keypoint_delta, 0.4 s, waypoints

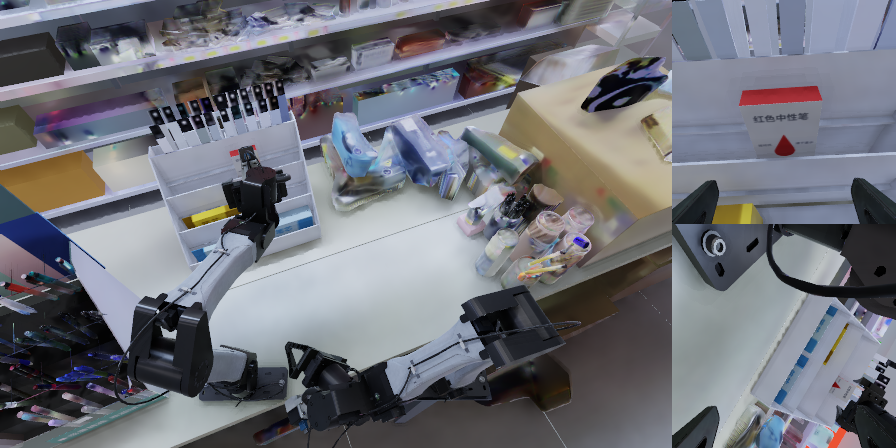R -85 781 198, -65 40 65, -54 -84 -1, 92. L -216 633 571, -33 30 90, 94 4 33, 91. Camera 886, -2 83 56, 100 2 0

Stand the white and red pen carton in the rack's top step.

R500500500500500500500500500 L515462458500487507493495497
